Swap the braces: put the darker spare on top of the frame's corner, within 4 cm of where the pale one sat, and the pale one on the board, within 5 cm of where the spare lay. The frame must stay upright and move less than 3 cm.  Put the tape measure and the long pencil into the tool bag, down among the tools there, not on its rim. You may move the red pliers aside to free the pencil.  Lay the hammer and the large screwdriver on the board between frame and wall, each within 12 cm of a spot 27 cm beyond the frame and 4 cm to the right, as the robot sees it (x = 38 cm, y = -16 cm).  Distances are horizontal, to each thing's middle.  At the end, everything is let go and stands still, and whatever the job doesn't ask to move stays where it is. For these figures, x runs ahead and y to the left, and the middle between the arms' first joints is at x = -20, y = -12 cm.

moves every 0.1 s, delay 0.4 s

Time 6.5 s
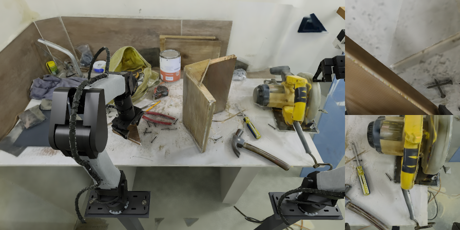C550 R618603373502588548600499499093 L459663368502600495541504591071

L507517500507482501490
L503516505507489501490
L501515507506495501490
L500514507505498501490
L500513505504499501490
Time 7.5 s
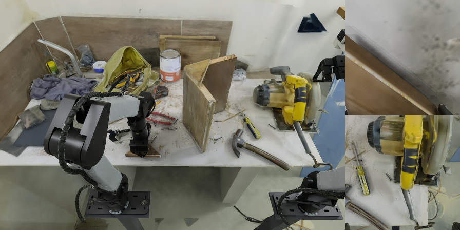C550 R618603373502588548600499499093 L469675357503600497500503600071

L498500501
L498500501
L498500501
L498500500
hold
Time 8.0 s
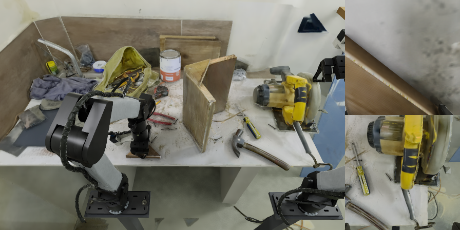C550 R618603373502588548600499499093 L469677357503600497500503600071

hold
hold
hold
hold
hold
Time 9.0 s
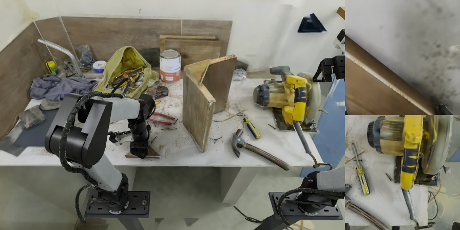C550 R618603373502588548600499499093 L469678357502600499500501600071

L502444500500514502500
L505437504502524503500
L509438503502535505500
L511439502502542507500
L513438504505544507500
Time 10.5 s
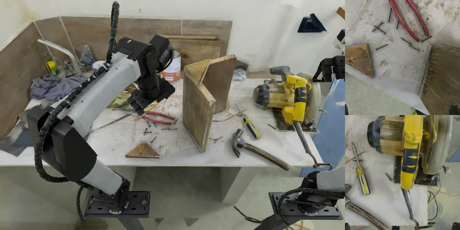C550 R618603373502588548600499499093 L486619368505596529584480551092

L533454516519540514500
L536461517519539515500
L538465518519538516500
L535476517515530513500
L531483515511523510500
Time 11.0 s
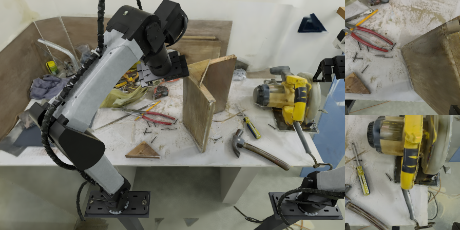C550 R618603373502588548600499499093 L499596372515587546598482502092

L519492511507514506500
L511494508505508503500
L505495505504505501500
L505495505503503500500
L505495505503502499500
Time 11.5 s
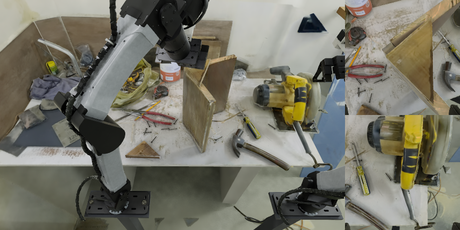C550 R618603373502588548600499499093 L511588377522582553594496468092

L505495505503502499500
L505495505503501499500
L505495505503501499500
L505496505
L504498503
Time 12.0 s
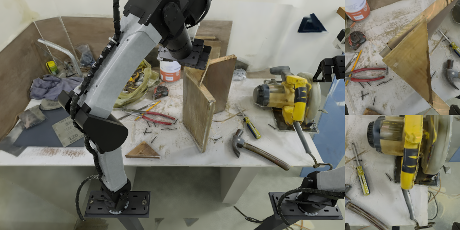C550 R618603373502588548600499499093 L512588377522582553593499463092

L503499502
hold
hold
hold
hold
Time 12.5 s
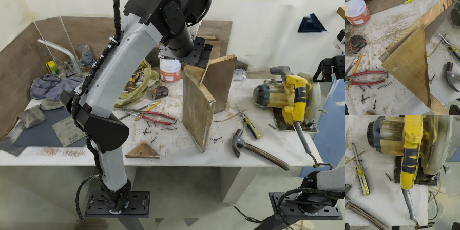C550 R618603373502588548600499499093 L513586378523581554593500462092

hold
L505504511501498498500
L509508522502496497500
L513521527500497499500
L515534526496499501500
L510537522495499502500
L507532517495500502500
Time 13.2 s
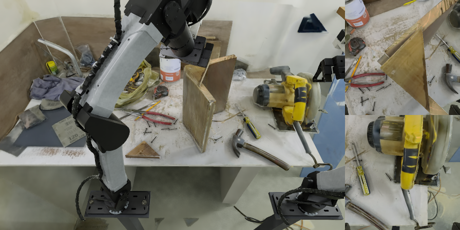C550 R618603373502588548600499499093 L514586379524579556592499462092

L505522512497501501500
L504516510
L503515509
L502515508
L500514506498500500500
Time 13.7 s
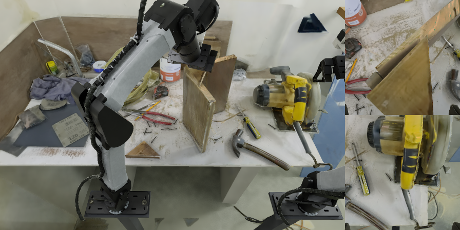C550 R618603373502588548600499499093 L518598387520582553593501463092

L499514504
L499512502
L498508501
L497503501
L497502500
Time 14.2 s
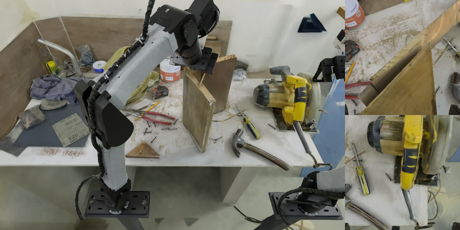C550 R618603373502588548600499499093 L520601389520582553593501463092

L496503499
L497503499
L497502499
L498499498
L498499498
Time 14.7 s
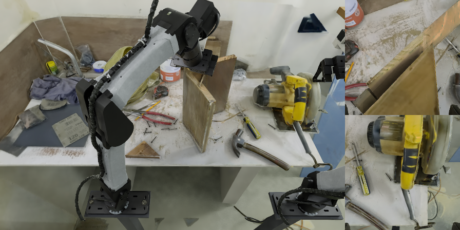C550 R618603373502588548600499499093 L520603390520583553593501463092

L498499498
L498498498
L498496499
L499496499
L499497499
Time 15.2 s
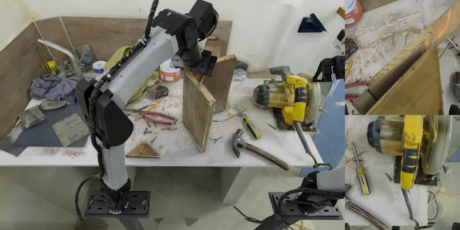C550 R618603373502588548600499499093 L520605390520584551593500463092

hold
hold
hold
L500500500500499501460
L500500500500499501460
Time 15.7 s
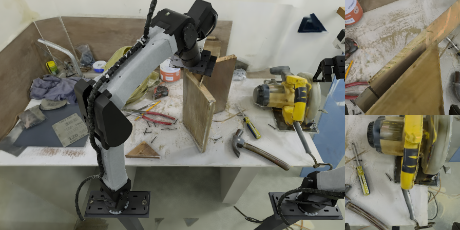C550 R618603373502588548600499499093 L519604390521583551593500463092

L500500500500499501460
L500500500500499501460
L500500500500499501460
L500500501500499500460
hold
L501501502
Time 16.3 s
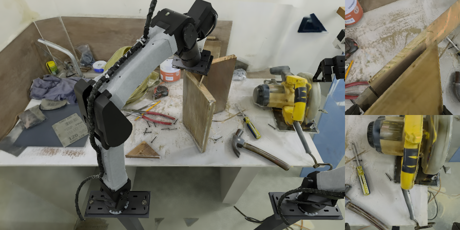C550 R618603373502588548600499499093 L519604390520583551593500463071

L501501501
L501501501
L501502501
L501502501
L501502501
L501502501
L501502501
L501502501
hold
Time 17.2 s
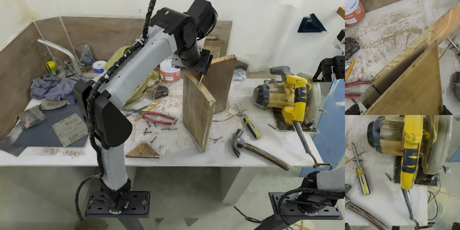C550 R618603373502588548600499499093 L519603390520583552593500464071

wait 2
L493486494500501500490
L485472488501502500490
L473469481500512500490
L462475477498521501490
L450486472498530501490
L448488467500536498490
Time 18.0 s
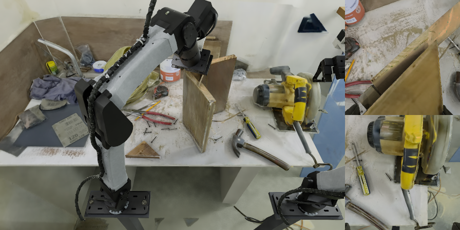C550 R618603373502588548600499499093 L518601389520583552593500464071

L452497466503539496490
L459502470506540495490
L464518481507538496490
L468527492509536496490
L469541504508531498490
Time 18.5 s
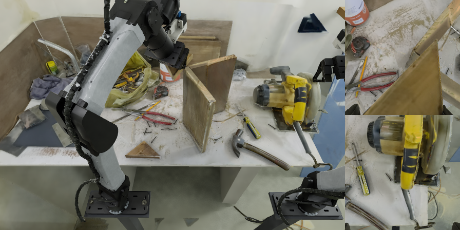C550 R618603373502588548600499499093 L497595385532583546583499445071

L470548513508528499490
L471549516508525499490
L471552518508523499490
L470556514507521499490
L470557510507519499490
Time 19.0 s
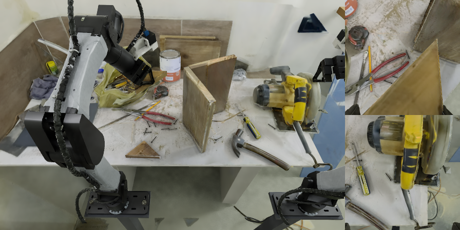C550 R618603373502588548600499499093 L477608383543583535567497425071

L470557504507518499490
L471558500506518498490
L473559494505517497490
L475561489505517496490
L481555483504515495490
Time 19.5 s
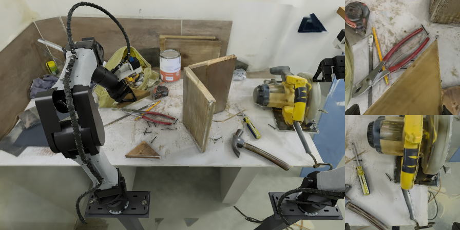C550 R618603373502588548600499499093 L459636389546585527551500414071

L487549481503513494490
L493536483504510494490
L497528486503507494490
L501520490503505495490
L503517494502503495490
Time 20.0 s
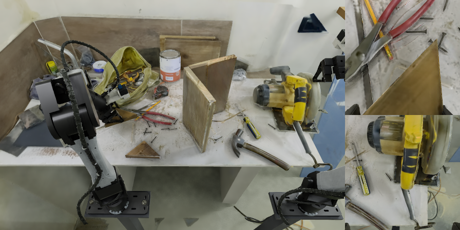C550 R618603373502588548600499499093 L446659386548585521541499409071

L505515495502503496490
L506514495501502496490
L506512494500501496490
L507511493499501496490
L507508492498501496490
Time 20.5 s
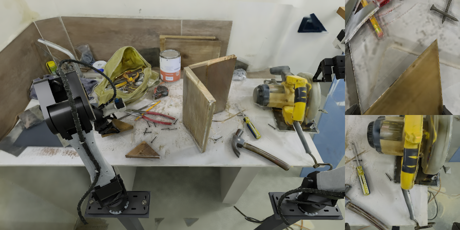C550 R618603373502588548600499499093 L441672383549585520535502407071

L508505491497501495490
L508502490497501495490
L509501490497501495490
L508501490497501495490
L509501490497501495490
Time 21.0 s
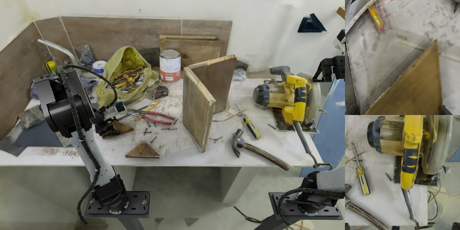C550 R618603373502588548600499499093 L440675384548585522535505406071

L508501490497501495490
L508501491497501495490
L506500493497501496490
L504500495
L502499498
L501498500
L500498501
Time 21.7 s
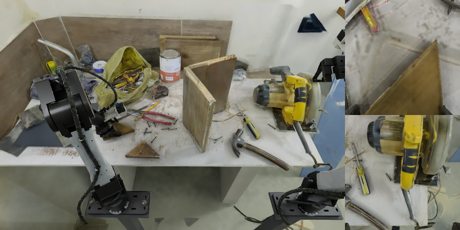C550 R618603373502588548600499499093 L442676382550584520535502406071

L500498502
L500498502
L500498502
L500499502
L499499502
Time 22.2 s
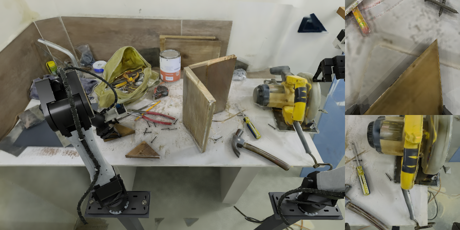C550 R618603373502588548600499499093 L442676381552584518534499406071

L499499502
L499499502
L499499502
L499499502501500501522
L499499501501500501522
L499499501501500501520
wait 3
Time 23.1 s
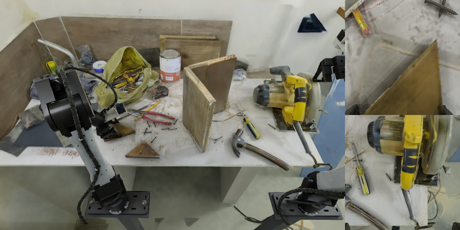C550 R618603373502588548600499499093 L443676381552583518534500406091

L494481497500500502500
L489463493499501503500
L494455485500506505500
L502457476500511507500
L525468458497518507500
L539475448496522506500
L555484443494523501500
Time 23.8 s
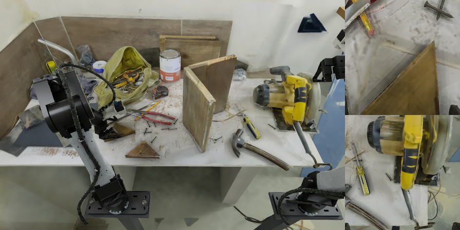C550 R618603373502588548600499499093 L440668382551584521534502406091

L560490442493521496500
L550497451493517495500
L540501460495513495500
L524501476497507496500
L513500485498504497500
